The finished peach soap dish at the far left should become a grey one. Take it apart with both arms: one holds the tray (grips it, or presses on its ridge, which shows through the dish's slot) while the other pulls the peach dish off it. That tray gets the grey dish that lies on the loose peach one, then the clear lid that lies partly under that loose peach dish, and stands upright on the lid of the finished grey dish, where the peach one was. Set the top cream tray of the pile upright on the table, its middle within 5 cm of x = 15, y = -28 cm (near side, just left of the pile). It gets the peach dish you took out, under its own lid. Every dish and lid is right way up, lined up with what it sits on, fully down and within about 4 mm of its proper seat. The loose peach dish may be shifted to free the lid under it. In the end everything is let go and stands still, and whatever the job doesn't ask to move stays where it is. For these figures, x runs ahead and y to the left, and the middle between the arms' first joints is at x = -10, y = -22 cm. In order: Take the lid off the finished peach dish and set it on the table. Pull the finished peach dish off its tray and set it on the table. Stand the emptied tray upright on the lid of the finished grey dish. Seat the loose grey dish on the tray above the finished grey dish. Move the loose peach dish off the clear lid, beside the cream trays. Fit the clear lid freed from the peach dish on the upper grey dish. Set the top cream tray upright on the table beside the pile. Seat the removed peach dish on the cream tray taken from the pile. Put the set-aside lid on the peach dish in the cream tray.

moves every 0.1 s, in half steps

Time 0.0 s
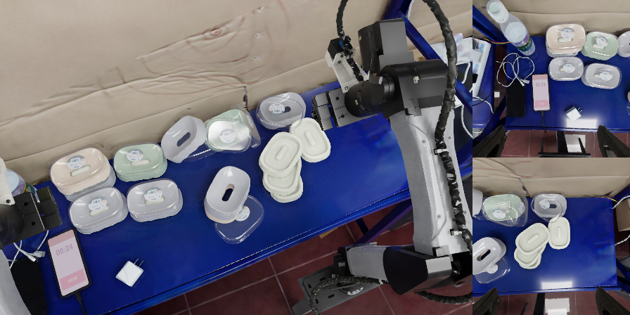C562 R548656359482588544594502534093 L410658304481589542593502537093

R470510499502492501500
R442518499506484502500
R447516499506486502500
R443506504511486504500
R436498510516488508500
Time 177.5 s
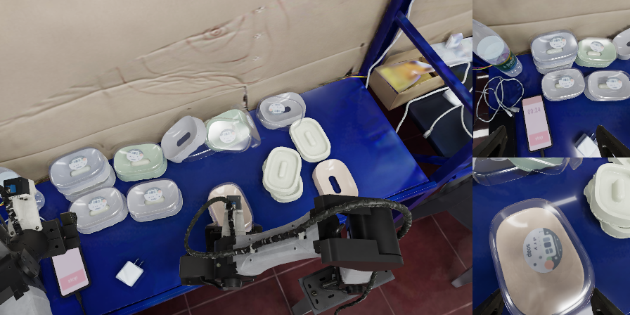C562 R497721322499571571600502499083 L409680310485575564598502521091

R496498500
R496498500
R496498500
R496498500
R496498500
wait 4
R500504500
R500506500
R500510500
R500514500
R500516500
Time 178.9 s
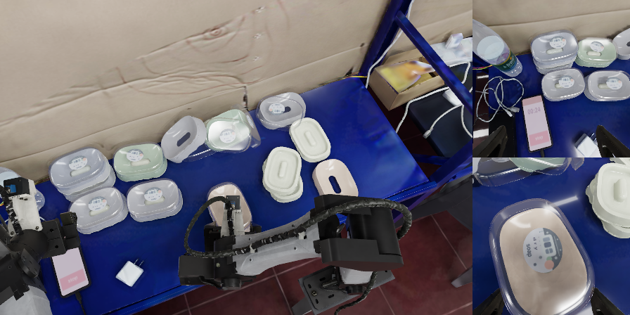C562 R496720322498571571600504499083 L409680310485575564598502521091

R502518501
R504518500
R506518500
R508518501
R508518501
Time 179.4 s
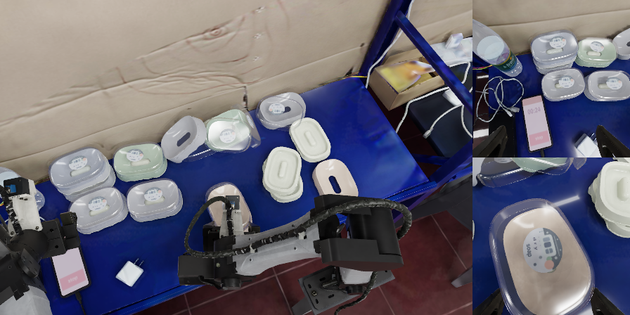C562 R495720322496571570600506499083 L409680310485575564598502521091

R509518499
R511518500
R511514500
R500500500500500500500
R500500500
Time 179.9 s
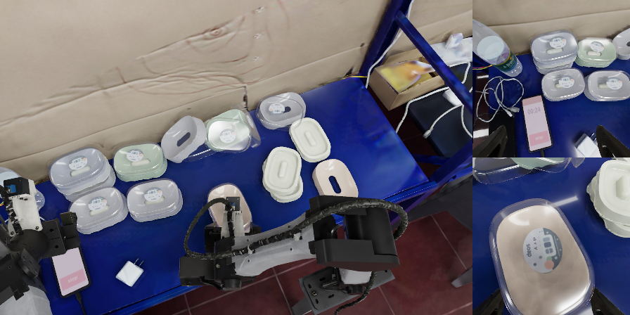C562 R497722322498571571600503500083 L409680310485575564598502521091

R495492502
R495490502
R496490500
R497490501
R497490501
R497490503502500501514
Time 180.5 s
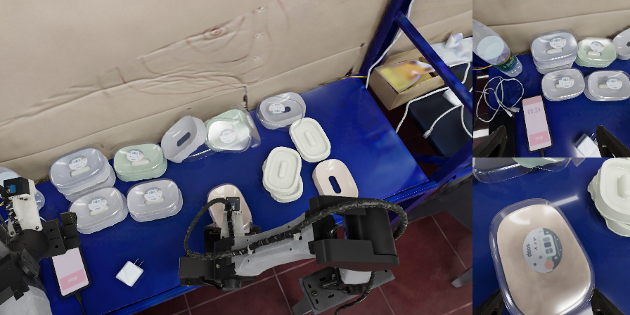C562 R496723322498571571600504500083 L409680310485575564598502521091

R497490501502500501511
R497490501502500501507
R497490501
R497490503
R497490503
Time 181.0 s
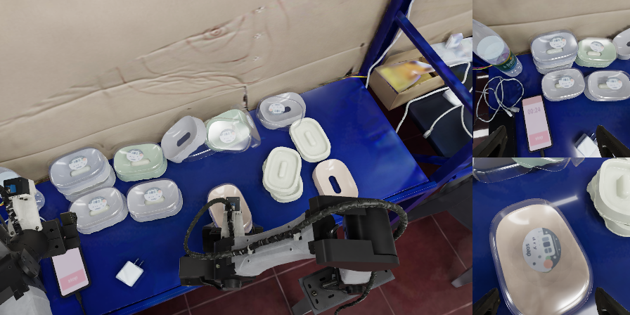C562 R497722322498571571600503500092 L409680310485575564598502521091

R495472496502500505500
R494454489502500505500
R500434483
R508424479502498501500
R526426489494494498500
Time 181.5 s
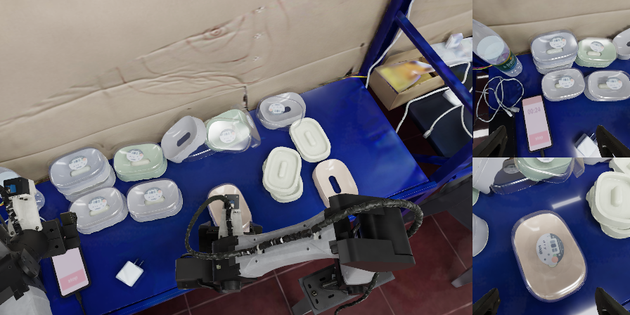C562 R495712320494571570600508500092 L409680310485575564598502521091

R539430500486488497500
R549444512479480494500
R554460521471470491500
R557478524470462484500
R555486519469456481500
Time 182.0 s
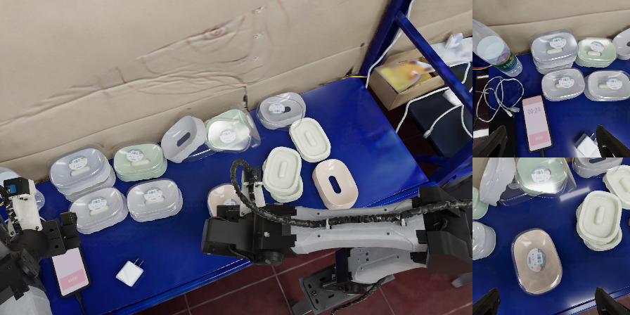C562 R504697325485578561599512509092 L409680310485575564598502521091

R552478526474454479500
R555468536481454478500
R534482522487462482500
R506494502492468488500
R481502488493474495500
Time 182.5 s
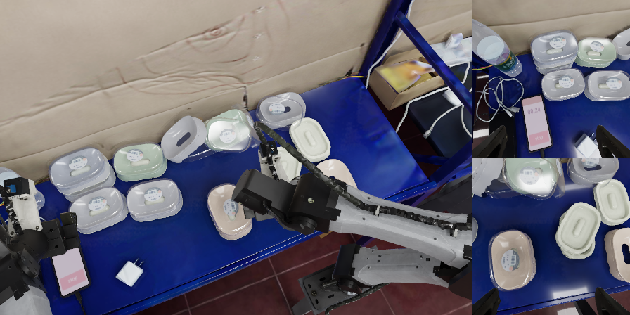C562 R516693330485584552597503523092 L409680310485575564598502521091

R479504492494484500500
R481502495495490502500
R480500497496492505500
R482500497498496506500
R485498501
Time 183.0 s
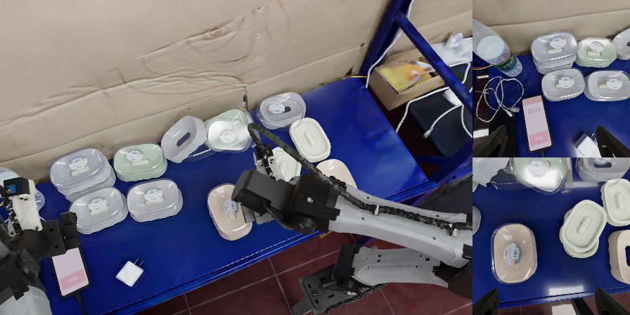C562 R515693329484586549596502529092 L409680310485575564598502521091

R489498502
R492496503
R495498502
hold
hold
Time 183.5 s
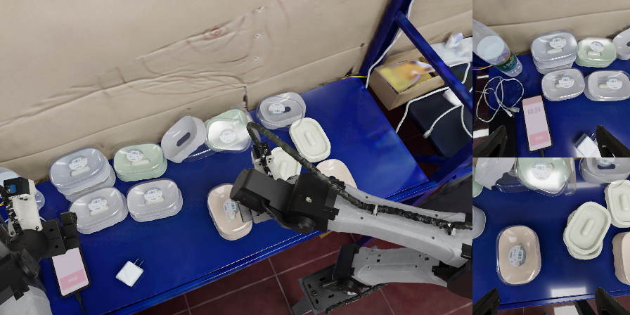C562 R513693329482585549596504529092 L409680310485575564598502521091

hold
hold
hold
hold
hold
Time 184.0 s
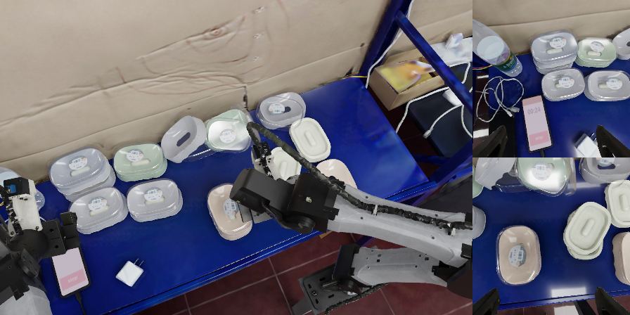C562 R513693329482585549596504529092 L409680310485575564598502521091

hold
hold
hold
hold
hold
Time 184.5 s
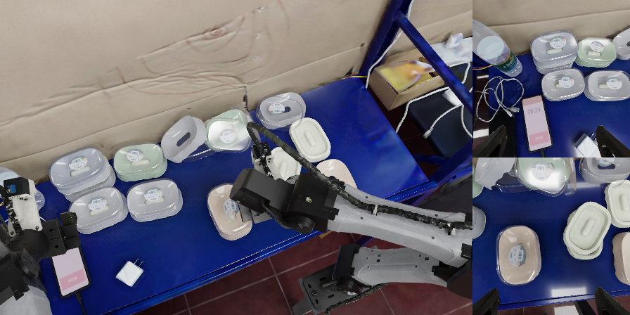C562 R513693329482585549596504529092 L409680310485575564598502521091

hold
hold
hold
hold
hold
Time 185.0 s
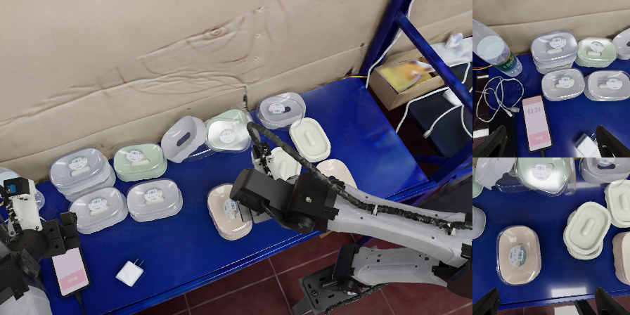C562 R513693329482585549596504529092 L409680310485575564598502521091

done
